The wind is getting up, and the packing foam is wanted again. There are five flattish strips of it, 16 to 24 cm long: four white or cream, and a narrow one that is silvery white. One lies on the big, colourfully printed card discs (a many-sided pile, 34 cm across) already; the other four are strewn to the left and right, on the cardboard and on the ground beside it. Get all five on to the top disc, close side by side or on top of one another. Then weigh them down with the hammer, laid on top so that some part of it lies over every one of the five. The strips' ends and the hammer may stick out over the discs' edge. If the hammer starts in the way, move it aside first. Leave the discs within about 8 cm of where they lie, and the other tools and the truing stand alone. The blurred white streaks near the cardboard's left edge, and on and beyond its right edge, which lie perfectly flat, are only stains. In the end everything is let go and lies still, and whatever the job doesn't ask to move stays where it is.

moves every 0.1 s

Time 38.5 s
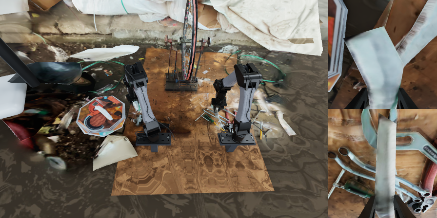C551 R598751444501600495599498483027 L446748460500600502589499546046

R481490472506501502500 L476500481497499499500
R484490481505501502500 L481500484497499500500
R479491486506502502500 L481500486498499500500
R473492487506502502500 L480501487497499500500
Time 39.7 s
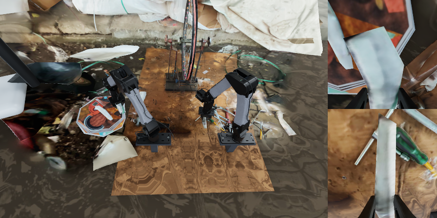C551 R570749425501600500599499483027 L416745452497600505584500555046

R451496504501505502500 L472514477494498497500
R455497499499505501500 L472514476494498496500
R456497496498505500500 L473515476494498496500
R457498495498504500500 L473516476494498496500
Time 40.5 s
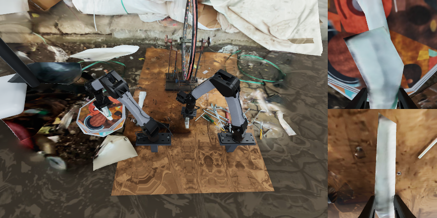C551 R542751426498600503598503479027 L393745445495600505580501560046

R463512492497503498500 L478528475494497495500
R476508493497502498500 L489526480494498495500
R481511494497502498500 L493527482494498495500
R484511495497502498500 L495527484494499495500
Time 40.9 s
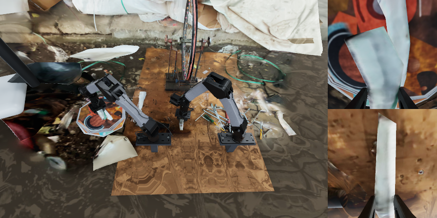C551 R532756426498600503597502477027 L384749441495600504578501563046

R481514495497501499500 L492528485494498496500
R485510494 L496527484494498495500
R490509494 L503528484494498495500
R493508496 L507529487495499495500
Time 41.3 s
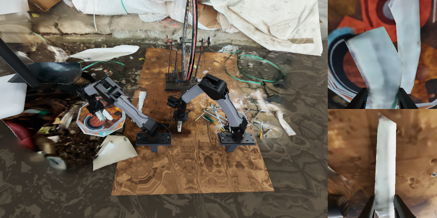C551 R529760425500600502597500476027 L380752440496600504577501564046

R493509497 L509529488495500495500
R491507498 L508528489495500496500
R489506499 L507528490496500496500
R488506500 L506527490496499497500
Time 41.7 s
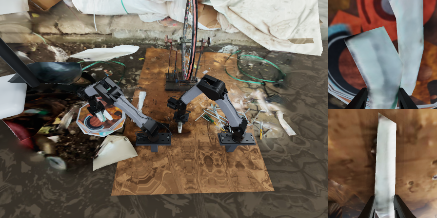C551 R530763424502600501597499476027 L381754440498600502577500563046

R488506500 L505527491496499498500
R488506500 L504528491496499498500
R488505500 L504528491496499498500
R488503500 L505527491497499498500
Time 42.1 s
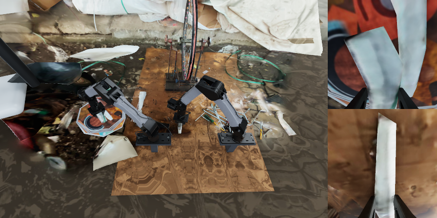C551 R530765424502600501597499476027 L382756439499600502577500563046

R488502500 L504525492497499498500
R489501500500499503522 L503522492497499499514
R489500500500499502522 L504522491497499498506
R489500500500499502512 L504523491497499498500
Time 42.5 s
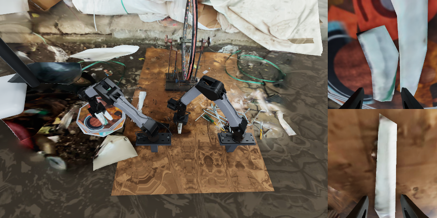C551 R530765424501600501597499476048 L382757439498600502577500563054

R490500499 L504522491496499498500
R492500499 L505520492497499498500
R495500499 L503512493
R497500499 L501504496
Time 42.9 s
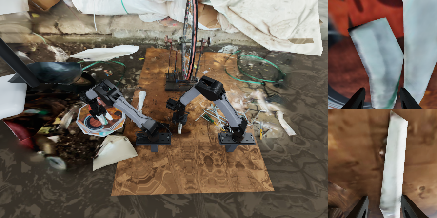C551 R528765424500600501597500477048 L383762438500600500577500564052

L500501497
L502501498
L503501499
L502500499
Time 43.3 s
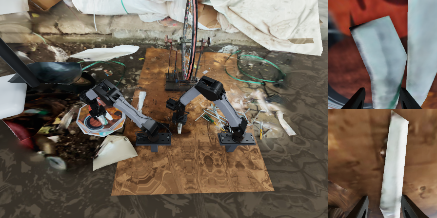C551 R528765424500600501597501477048 L382763437500600500577500564052

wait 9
R500497500 L500496501
R500494500 L500493501
R500487500 L500486501
R500480500 L500479501
R511467501 L508471500500502500500
R522454501500499500500 L515462500500505500500
R535450502500498500519 L526456500500508501500
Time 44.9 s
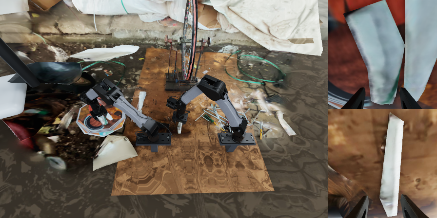C551 R528759424497600502597503477052 L386760435502600498577500564052

R545455501499497498519 L531453503501510502500
R553465502498496496510 L535455504502512503500
R545477499497496495500 L524466510502510504500
R545482497498495496500 L524474511503510504500
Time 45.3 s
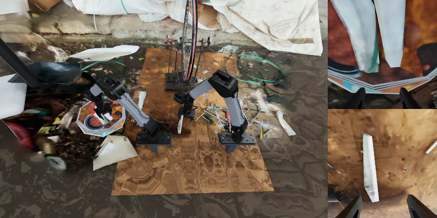C551 R538751426497600502597503476066 L397751432504600496581499558052

R547485498498494497500 L527480510503510505500
R554486498499494498500 L537481506503511504500
R542486502500495499500 L525480510504509505500
R539488503501494500500 L522480513505509506500
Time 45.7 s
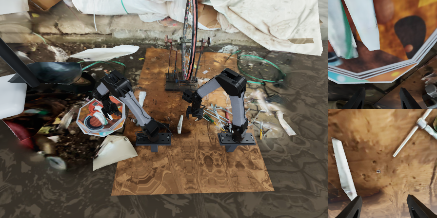C551 R553748425500600499597499477066 L410749431505600495586498551052

R539490504501493501500 L524483512506509506500
R547492502501493501500 L535486508505510505500
R538492504502495501500 L527486510505509505500
R535492505503494501500 L525487512505509505500
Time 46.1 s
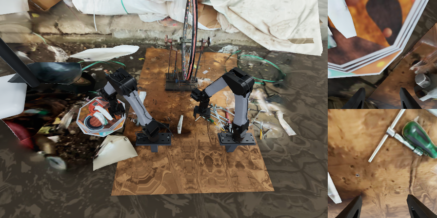C551 R566748425501600498598498479066 L422748430504600495589499545052

R536493505503493502500 L526488512506509505500
R544493504503493501500 L535488509505510504500
R538493504502494501500 L527488510505508504500
R536493504502493501500 L526488512505508504500
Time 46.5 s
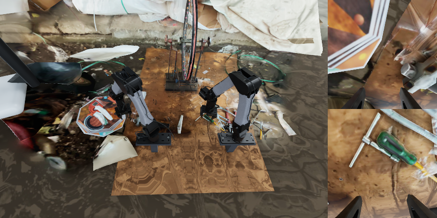C551 R576747426501600498598499479066 L432748429504600494593499537052

R538494504503492501500 L529490511506507504500
R545494502502492501500 L538490508505508504500
R537494501502493500500 L530490509505506503500
R536495501503492500500 L528490510505505503500
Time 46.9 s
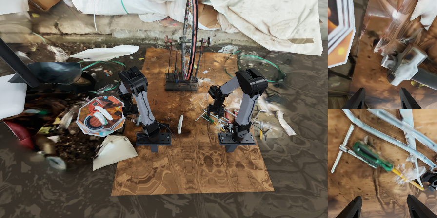C551 R589747427500600498598500480066 L444747428503600494596499528052

R538495500503491500500 L530491510506505503500
R545496500502492500500 L539492507505506503500
R537495501502492500500 L532492509505505502500
R536495501502491500500 L529492509505504502500
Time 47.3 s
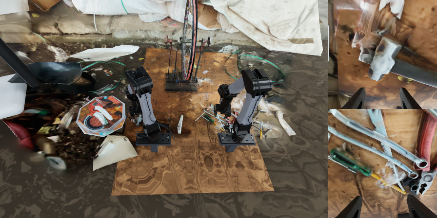C551 R601747428499600498598500482066 L457747428501600495598500519052

R539496499502490499500 L529493509505504502500
R545496499502491499500 L536493506505504502500
R536496498502492499500 L529493508505504502500
R535495498502491499500 L524493508505502501500
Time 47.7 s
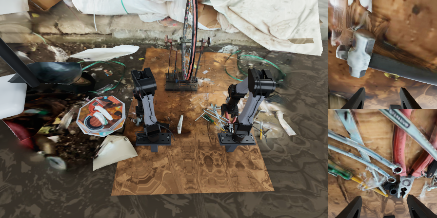C551 R613747429499600498599501484066 L467747427500600495599500512052

R538495499502491499500 L521493508505501501500
R545496501502491499500 L525494507505502501500
R537495502502492499500 L521494507505502501500
R536496504502491498500 L521494507505502500500
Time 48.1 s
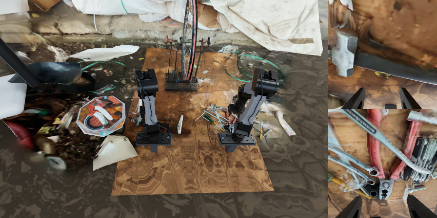C551 R625747429499600500599501486066 L474747426500600495600501509052

R539497503501491498500 L522494507505502500500
R545498502500491498500 L528494506504503500500
R538497501500493499500 L523494506504502500500
R536496500499492499500 L522494506504501500500
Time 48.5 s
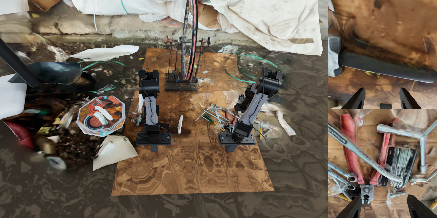C551 R637747431500600502599500488066 L480747426499600496600501504052

R538497498499491499500 L524494505504501500500
R543497497498492499500 L529494504504503500500
R534497493497493500500 L523494505504502499500
R532497492496493501500 L523494504504501499500
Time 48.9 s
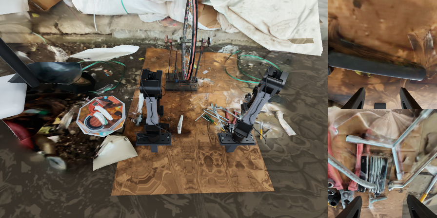C551 R649747433501600504600499490066 L487746426499600496600501499052

R534498491496492501500 L526495504504501499500
R538498492496493501500 L531495504504503499500
R542497491496493501500 L538495503504504499500
R540497491496493501500 L542495503504504499500
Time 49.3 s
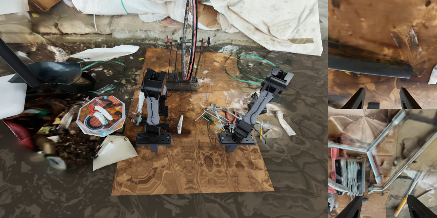C551 R664747434502600504600498494066 L497746424498600496600502493052

R539497491496493502500 L546496504504504498500
R538498489496493502500 L547497506504504498500
R538498489495493502500 L548500509504503498500
R537498489495493503500 L550503509504504498500
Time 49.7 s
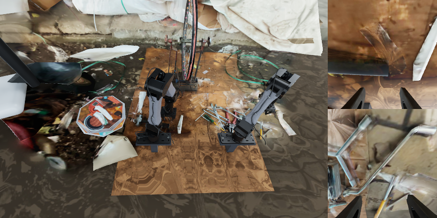C551 R679747435503600504600497496066 L510747422497600497599502484052

R537498490495493503500 L550509508504504498500
R537498489495494503500 L549513508504505497500
R536498487495494503500 L545519509504505497500
R536498487495494504500 L544523510504506497500
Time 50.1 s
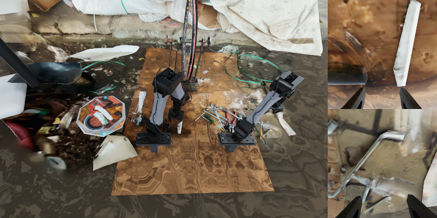C551 R693747436504600504600496499066 L522753421496600496597503476052

R535499487495494504500 L533515511504503496500
R535500487495494504500 L524506511504501496500
R533503486495494505500 L516498511504499496500
R532505486495495505500 L514497510504500496500
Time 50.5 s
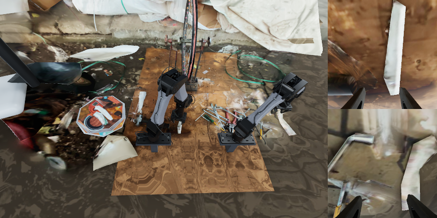C551 R709748437505600504600495502066 L526757421497600497596502474052

R518504485495495505500 L512497509503500497500
R513506484495496506500 L512497509503500497500
R511507485495495506500 L510497507502500498500
R516509487496496505500 L507498504
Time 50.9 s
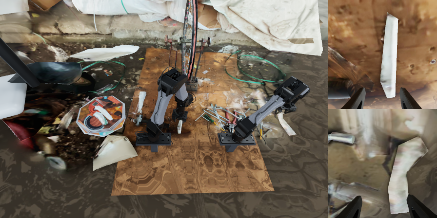C551 R717750438505600503600495504066 L528756424499600500597501474052

R508507485496497505500 L503499500
R504507484496497505500
R502506485496497505500
R504506488497497504500
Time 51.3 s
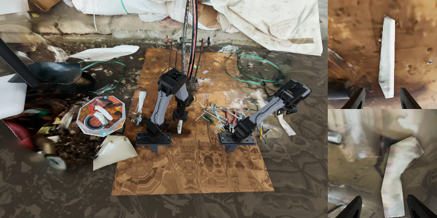C551 R721753438504600503600496505066 L529756424499600500597501474052

R504506487497497504500
R502506485497497504500
R502505486497498504500
R502505486497498504500
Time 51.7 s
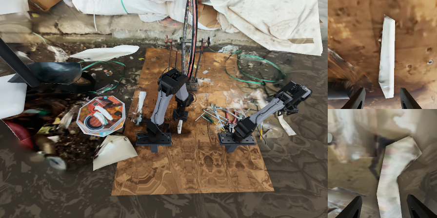C551 R723755437504600503600496506066 L529756424499600500597501474052

R503505487497498504500
R500504487497498504500
R497502486497498504500
R495501485497498504500
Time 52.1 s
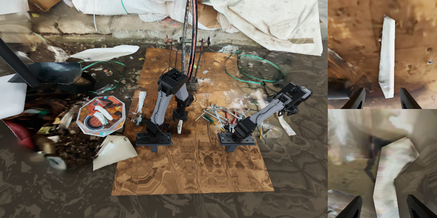C551 R724756438504600503600496507066 L529756424499600500597501474052

R495500486497498504500
R495500486497498504500
R495500486497498504500
R496500487497499504500
R497500491498499502500
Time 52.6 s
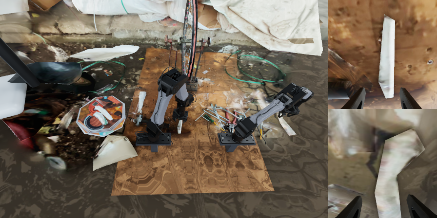C551 R724756435502600501600498508066 L529756424499600500597501474052

R498499496
hold
hold
hold
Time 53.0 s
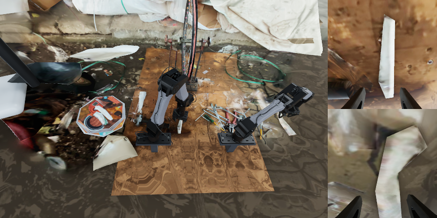C551 R723756434501600501600499508066 L529756424499600500597501474052

R502503498 L501509499
R505506496 L503518499
R507513495 L504523499
R508519495 L507521502
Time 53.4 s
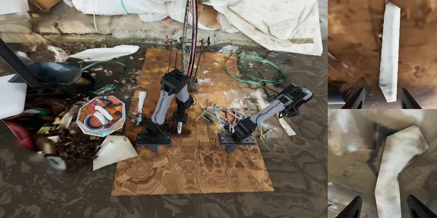C551 R724758434500600500600500509066 L528761421496600497596503473052

R507517495 L509512507504499496500
R507515498 L510508509504499496500
R508511501 L508507508504499496500
R509511503501501497500 L506509506503499497500
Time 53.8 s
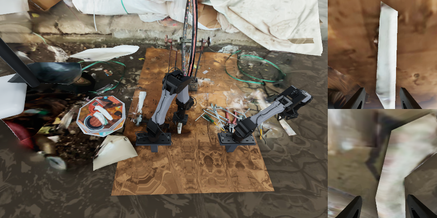C551 R723763432497600499600503509066 L529764422497600498596502473052

R510509503501501497500 L505507505503499497500
R511509504502501497500 L504506504502499498500
R510509503502501496500 L504505504502500498500
R509508503502501497500 L503506503
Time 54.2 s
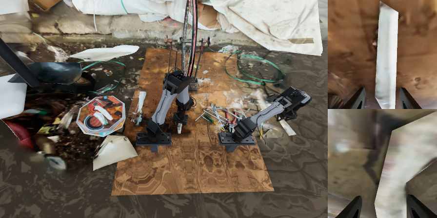C551 R723765432497600499600503509066 L529765422497600498596502473052

R509509503501501497500 L504505504502500498500
R508511502501501497500 L504503504502500498500
R509509502501501497500 L504503504502500498500
R508507502502501497500 L504503504502500498500
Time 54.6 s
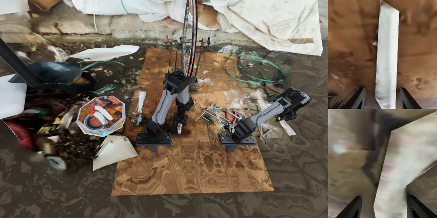C551 R723766432497600499600503509066 L529765422497600498596502473052

R508507503502501497500 L504503504502500498500
R508507502502501497500 L504503504502500498500
R508507502501501497500 L504503504502500498500
R508507502501501496500 L504503504502500498500
R508507502501501497500 L504503504502500498500
R506506502501501497500 L504503504503500498500
R505506501 L504503504503500498500
R504506500 L504503504502500498500
